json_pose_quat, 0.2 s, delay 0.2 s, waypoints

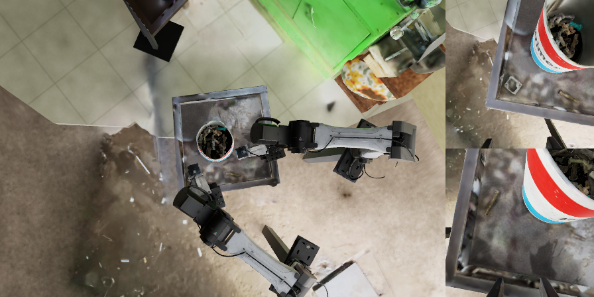R 316 -54 139, 28 32 -91, 73 -68 -1, 32. L 406 135 208, 35 -25 -90, -68 -73 -6, 44. Camera 377 57 1426, 3 -5 -100, -87 -49 0
{"right": {"position": [0.316, -0.054, 0.139], "rotation": [0.092, -0.895, -0.390, -0.196], "gripper": 0.032}, "left": {"position": [0.406, 0.135, 0.208], "rotation": [0.053, 0.905, -0.364, 0.214], "gripper": 0.044}}

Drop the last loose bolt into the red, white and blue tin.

{"right": {"position": [0.322, -0.005, 0.109], "rotation": [0.117, -0.898, -0.367, -0.212], "gripper": 0.033}, "left": {"position": [0.384, 0.166, 0.214], "rotation": [0.039, 0.898, -0.374, 0.226], "gripper": 0.045}}
